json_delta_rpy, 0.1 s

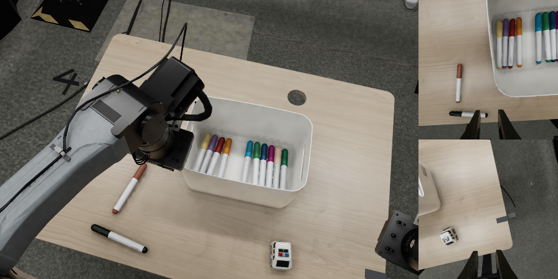R 255 -289 234, 36 -8 -93, -20 -98 1, 22. L 316 114 196, 24 -1 -97, -7 -100 -1, 22. Camera 61 -35 807, 44 12 -89, 27 -96 0

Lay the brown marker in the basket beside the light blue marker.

{"right": {"grip": 0.23}, "left": {"position": {"x": -9.5, "y": 19.1, "z": -17.1}, "rotation": {"roll": 0.3, "pitch": -0.3, "yaw": -0.7}, "grip": 0.23}}
